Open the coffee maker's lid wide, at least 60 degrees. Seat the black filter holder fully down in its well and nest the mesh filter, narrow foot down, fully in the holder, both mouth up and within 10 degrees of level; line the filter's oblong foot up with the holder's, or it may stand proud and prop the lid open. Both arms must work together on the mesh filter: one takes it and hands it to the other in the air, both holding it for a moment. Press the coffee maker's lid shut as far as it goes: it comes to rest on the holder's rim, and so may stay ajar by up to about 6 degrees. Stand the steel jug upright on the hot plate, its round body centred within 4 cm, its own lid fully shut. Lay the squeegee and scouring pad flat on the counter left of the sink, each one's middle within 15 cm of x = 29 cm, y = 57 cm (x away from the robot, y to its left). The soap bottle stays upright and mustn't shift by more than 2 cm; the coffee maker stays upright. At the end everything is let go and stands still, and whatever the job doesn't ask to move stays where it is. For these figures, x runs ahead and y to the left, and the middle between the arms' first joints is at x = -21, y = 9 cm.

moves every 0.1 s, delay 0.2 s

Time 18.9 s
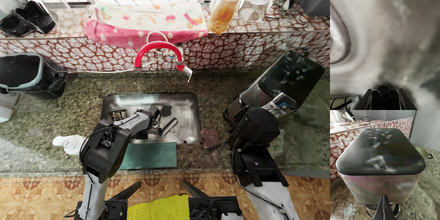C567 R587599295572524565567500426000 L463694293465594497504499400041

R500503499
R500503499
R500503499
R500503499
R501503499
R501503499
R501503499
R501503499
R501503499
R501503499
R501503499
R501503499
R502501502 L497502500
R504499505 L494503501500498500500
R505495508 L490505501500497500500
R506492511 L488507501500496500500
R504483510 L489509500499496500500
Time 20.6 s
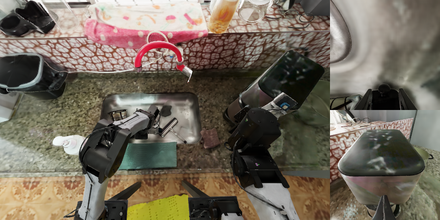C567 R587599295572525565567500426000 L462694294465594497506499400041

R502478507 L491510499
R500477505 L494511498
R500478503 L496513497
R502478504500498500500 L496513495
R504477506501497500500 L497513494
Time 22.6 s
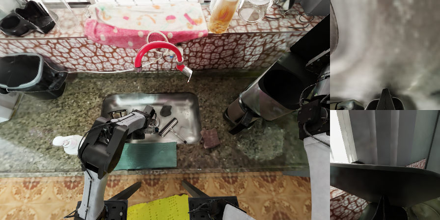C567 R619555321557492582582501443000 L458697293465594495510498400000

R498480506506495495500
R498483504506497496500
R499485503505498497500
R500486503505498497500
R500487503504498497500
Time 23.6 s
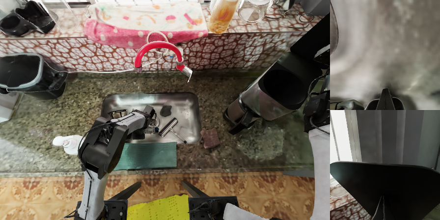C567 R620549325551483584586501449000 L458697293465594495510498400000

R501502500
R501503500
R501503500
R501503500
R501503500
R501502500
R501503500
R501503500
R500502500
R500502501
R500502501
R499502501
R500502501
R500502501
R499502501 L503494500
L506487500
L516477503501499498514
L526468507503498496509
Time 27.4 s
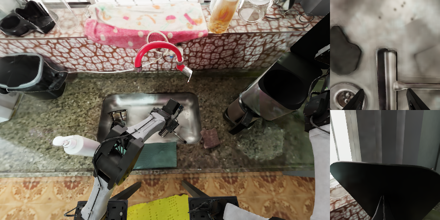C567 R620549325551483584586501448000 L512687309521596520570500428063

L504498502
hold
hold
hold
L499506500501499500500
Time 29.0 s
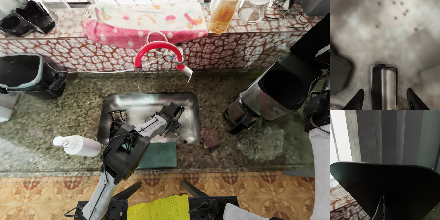C567 R620549325551483584586501448000 L515696311526593525572499431064

L494512495
L494510495
L494509495500500503491
L494508495499500503491
L493508495499500503495
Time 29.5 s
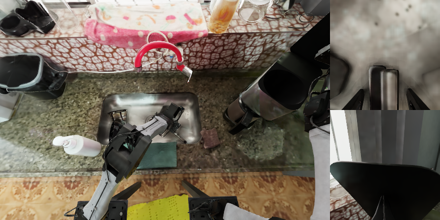C567 R620549325551483584586501448000 L515698312526593525572499431060

L493508494499500503500
L493508494499500503500
L493508494499500503500
L493507494498500503460
L493507493498500503460
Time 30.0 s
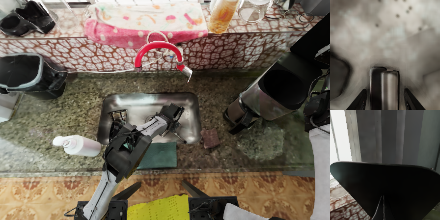C567 R620549325551483584586501448000 L515698312526593526572500431055

L493507492497500503464
L494507492497500502465
L494507492497500502465
L494507492497500502490
L494507492497500502490
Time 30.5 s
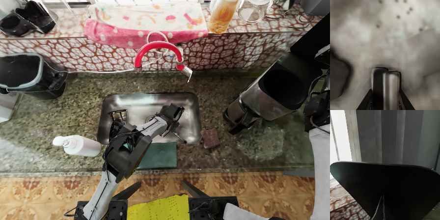C567 R620549325551483584586501448000 L515698312526593527572500431037

L494507492497500502490
L494507492497500502490
L494507492497500503490
L494507492497500503490
L494507492497500502490
L494507492497500502490
R495504496 L497497496498500501490
R490508492 L500486500500500500490
R475517484498499501514 L499470500
R459521477496499502507 L498454500
R439523474494497503509 L486439502499494500490
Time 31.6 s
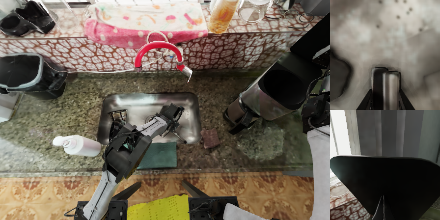C567 R618554324551486585586501449003 L515698312526593527572500431037

R428524473491496504500 L476428507499489499490
R424533477487496505512 L459421512499481498490
R426544481483496506508 L441422515497474499490
R430555485480496507512 L426428511494469499490
R432562486477496507508 L419434507492467500490
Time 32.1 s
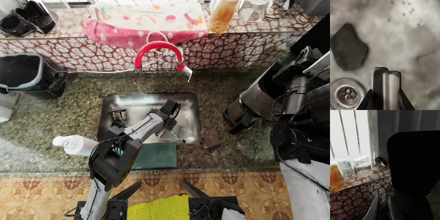C567 R586560315541494591591500459019 L504681311520595524581498441037

R433565486477496507511 L418439501491466500490
R434564484477496507507 L418441498491465500490
R436565483477497507511 L419441496492462500490
R438565482478497507508 L419439498494459500490
R438567483478498506511 L420437501497456499490
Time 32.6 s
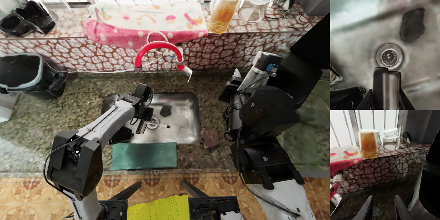C567 R552579311525520595597498474037 L470665312507599515598495483037

R438571485477498505507 L420436502499454499490
R437573485477498504510 L421440501502452499490
R438567484478498504507 L423444499503451499490
R437558484481498505511 L425449498505451499490
R436551485482499506508 L426451499507450499490
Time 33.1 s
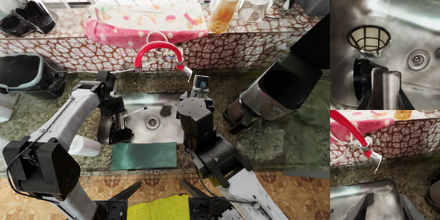C567 R521603305512547588599499488053 L438652313500599510591496541037

R435551485482499506507 L422454499510450499490
R435553486481499505500 L419457498512450500490
R433555486479498504500 L414463494513456501490
R431556487477497504500 L411466492514462503490
R430556487475496504500 L411473488512477507490
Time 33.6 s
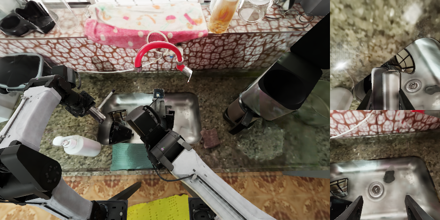C567 R491622301501566575600503496064 L406645310494599511550493586037

R430557487473495503500 L411478487510490510490
R432558486473495503500 L413487485505504514490
R433560485472495502500 L414496483499515517490
R442560483475496501500 L419508487495514518490
R450559482478497500500 L424515491492511518490
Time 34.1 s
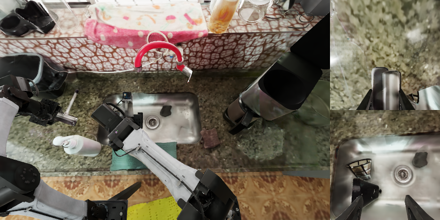C567 R459641301489583555599511503064 L372645300485598513533493594037

R466555481482498497500 L439513501497499515490
R476549483487499496500 L450506508502489513490
R488539485490500495500 L464505511506486511490
R496531487493501494500 L471507512508486509490
R501522490494501495500 L478509509508489508490
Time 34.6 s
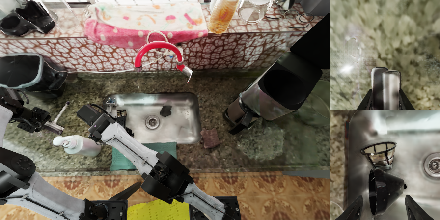C567 R441656300483590541599516505064 L354658297476597504535505593037

R504517491496501495500 L483513506506493506490
R507515492496501495500 L486509503504495505490
R507515492496501495500 L486503504504496505490
R507515492496501495500 L486497504504497505490
R506515492496501495500 L488498502503497504490
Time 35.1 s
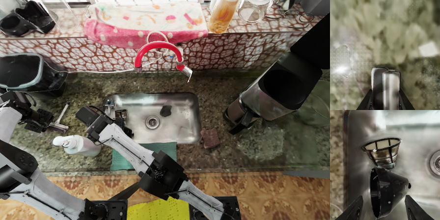C567 R439658299483591539599516505064 L351666299472596505527503596037

R505514493497501495500 L490499500502497503490
R504511495498501496500 L491500499502497503490
R503506497 L492500498501498502490
L494500498
R501497502 L496499497
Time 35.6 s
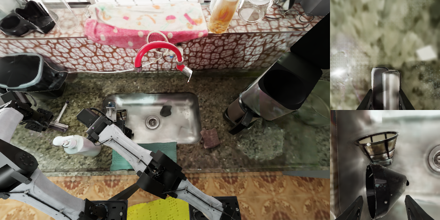C567 R440663297488593536599512504064 L349667300469595507526501596037

R500497503 L495499496
R500498502 L495499496
R500498502 L495499497
R501499502 L496499497
L496499497
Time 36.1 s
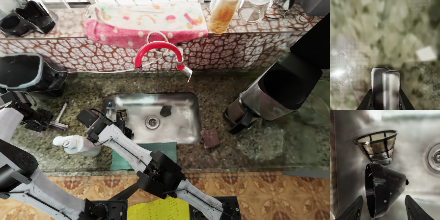C567 R440662297488593536599511503064 L349667300468595508526501597037

L497499498
L499499498
hold
hold
hold
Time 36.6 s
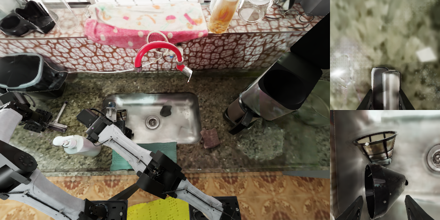C567 R440662297489592536599511503064 L348667299468594507525501597037

R500507500 L500499500
R501514499 L499499500
R501524499499501500500
R501530498 L499499501
R497526500 L499498501501500500507
R496526500 L499498501
R500520500 L499495501500500500522
R505517499 L499492501500500500521
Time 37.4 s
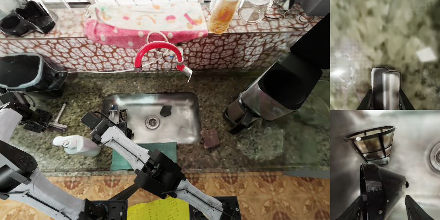C567 R441670297489593536599511502064 L348667299468594507525501597037

R511509499500500499494 L501476502501500501513
R513497501500500499494 L503461504
R513484503502500499492 L505450504503501502500
R514473506503500499495 L507441505504501503500
R517468507505500498492 L508444505505501504500
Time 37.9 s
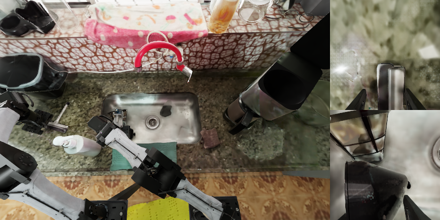C567 R445678294493594534600506502058 L348665297471596503524504597057

R520467507505500497494 L507448506505501504500
R523470506505499497493 L504459507505501504500
R525474506505499497500 L503468508505501504500
R525478507507499498495 L503473508505502504500
R522479508508499499500 L502474509505502505500
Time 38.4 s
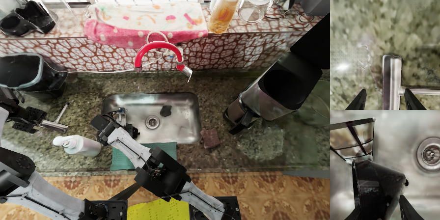C567 R451674295498593536600502501046 L350656296472596502523505597057

R517479509508499501500 L501474510506502505500
R512479510508499502500 L501474510506502505500
R505479509507499503500 L501476509505502505500
R501480508506499503500 L500483507504501504500
R499481507505499503500 L499494504
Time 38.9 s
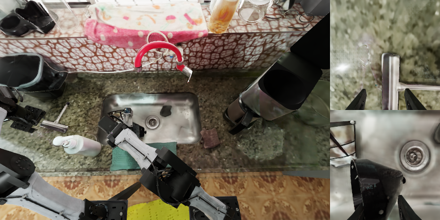C567 R460673295502592540600497502042 L350652297470595504524503597057

R499482505504499502500 L498503501
R499482504503499502500 L499506499
R499482504503500502500 L500506499
R499484503502500502500 L500506498
R500489502 L500505498
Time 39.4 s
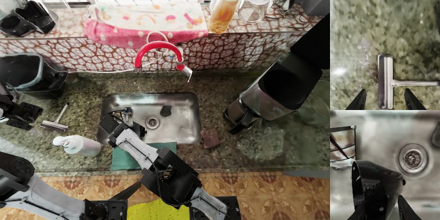C567 R460671297501590543600498502042 L350648299467594508525500597057

R502497501 L500505499
R502502500 L500504499
R502504499 L500503499
R501504499 L500503499
R501503498 L500503499
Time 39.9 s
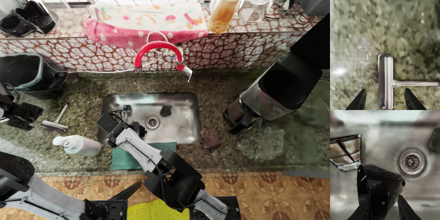C567 R460667298499589545600500502042 L350648299467594508525501597057

R501504499 L500503500
R501503499 L501503500
R500503499 L501503500
R500503499 L500503499
R500503499 L500503499
R500503499 L500503500
R500503499 L501503500
R500503499
R500503499
R500503499
R500503499
R500503499
R505503500
R510504500
R517505501
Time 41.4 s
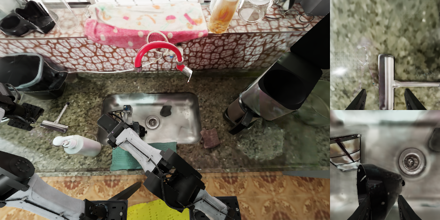C567 R460668298499589545600500502042 L350649298468594507525501597057

R520501503
R518492506502500503500
R514482508504499506500
R505475508505499507500
R498472507505498507500
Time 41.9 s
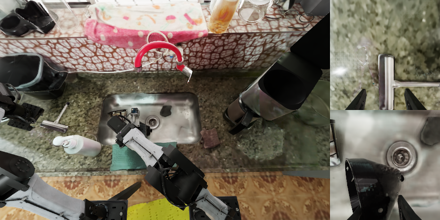C567 R470675296506591541600493501042 L350649298468594507525501597057

R492466505504498506500
R491461502503498505500
R486455501502490501500
R482450501502483496500
R478457501501474490500
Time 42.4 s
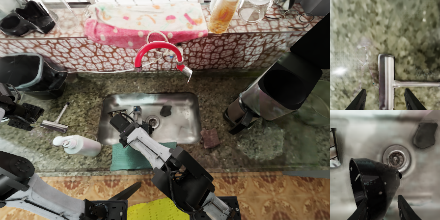C567 R472669297504591542600494502042 L350649298468594507524501597057

R477467497500467484500
R481482496498464478500
R486499497497463473500
R492513498497464468500
R496517498497465466500
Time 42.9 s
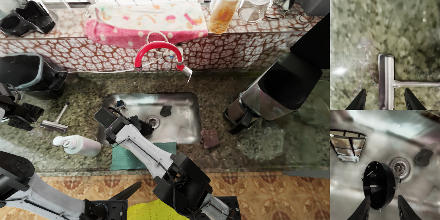C567 R462655299502589545591480537042 L350649298468594507524501597057

R498514501499469466500
R498509505502472467500
R502507507504478470500
R505507507504483472500
R507505505504488477500
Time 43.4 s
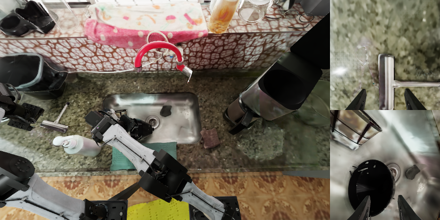C567 R458662301518586548558451565042 L350649298468594507524501597057

R506503504503491483500
R507500501502494488500
R504498501502497493500
R501498501501498496500
hold
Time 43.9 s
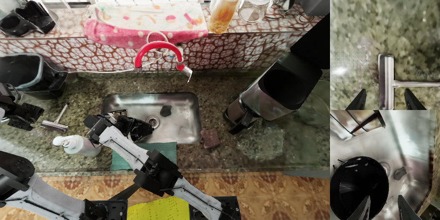C567 R460664302528580553541440569042 L350649298468594507524501597057

hold
R500502499
R500502499
hold
hold
